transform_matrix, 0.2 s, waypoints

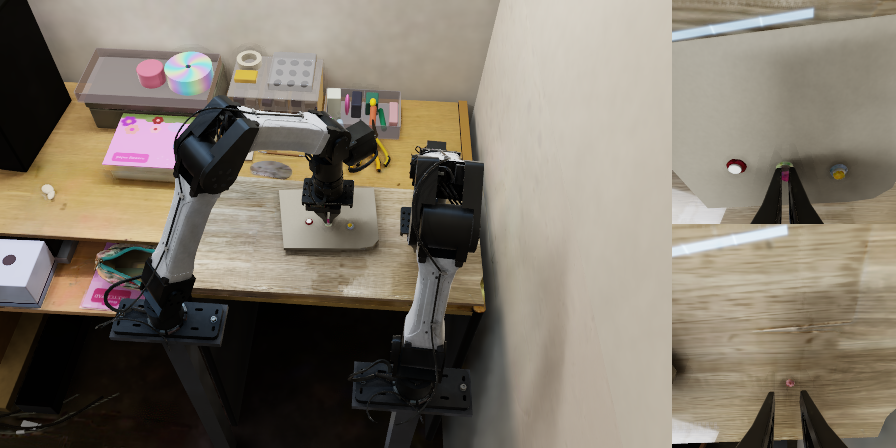R 297 -192 29, 0 -1 -100, 20 -98 0, 23. L 310 12 36, -1 0 -100, 22 -98 0, 8. Camera -445 -221 1056, 58 17 -80, 28 -96 0
right matrix: 0.979 0.203 -0.003 0.297 0.203 -0.979 -0.005 -0.192 -0.004 0.005 -1.000 0.029; gripper: 0.023
left matrix: 0.976 0.216 -0.006 0.310 0.216 -0.976 0.001 0.012 -0.006 -0.002 -1.000 0.036; gripper: 0.008

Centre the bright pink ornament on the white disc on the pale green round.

right matrix: 0.979 0.203 -0.002 0.297 0.203 -0.979 -0.004 -0.192 -0.003 0.003 -1.000 0.029; gripper: 0.024
left matrix: 0.976 0.216 -0.008 0.310 0.216 -0.976 0.002 0.012 -0.007 -0.003 -1.000 0.035; gripper: 0.000
